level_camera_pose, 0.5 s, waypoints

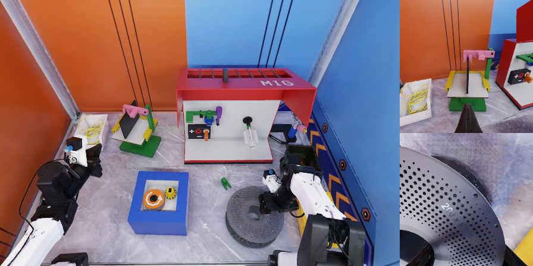R 259 805 331, -11 99 1, 98 11 18, 73. L -329 616 463, 25 8 96, 97 1 -25, 0. Camera 873, 0 76 65, 100 0 0
R565701333489599501598511518073 L418654366525508596597501475000

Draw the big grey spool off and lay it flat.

R566702331491600499598509518088
